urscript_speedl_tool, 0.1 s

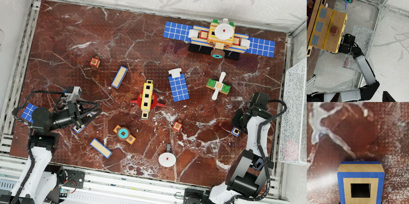R 356 1345 141, 0 100 0, 86 0 -50, 31. L -196 1124 176, 95 5 30, -6 -95 32, 39. Camera 1361, 0 98 17, 100 0 0

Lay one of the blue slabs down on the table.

speedl(in_tool([-0.011, -0.063, -0.109, 0.02, 0.06, -0.51]), a=5) # right
rq_move(255) # right
speedl(in_tool([0.000, 0.000, 0.000, 0.00, 0.00, 0.00]), a=5) # left
rq_move(151) # left
